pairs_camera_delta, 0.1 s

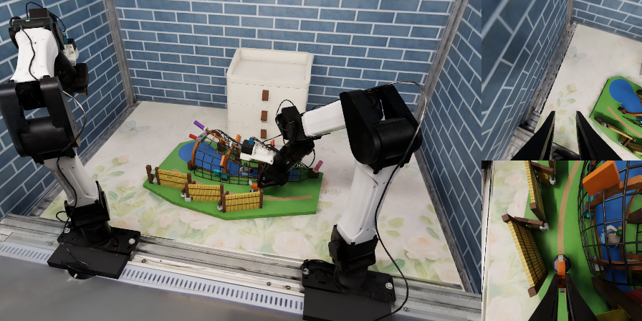R 60 63 940, -53 60 60, 24 -58 78, 11. L -444 -185 911, -8 30 95, 99 -10 12, 31. Camera 704, 0 -79 -62

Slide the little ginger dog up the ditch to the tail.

R: position x=+19 y=+4 z=-3 rotation rx=+0.8 ry=-0.1 rz=-2.4 grip=-11 | L: position x=+0 y=+0 z=+0 grip=+1
